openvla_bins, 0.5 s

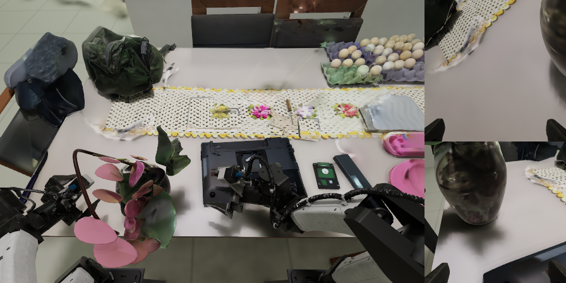R 7 143 642, -93 -3 36, 25 -79 56, 93. L -370 139 626, 25 -34 91, 70 71 7, 94. Camera 719, -1 -56 -83

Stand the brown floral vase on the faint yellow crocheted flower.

74 141 149 136 105 103 254 139 147 139 145 131 152 255
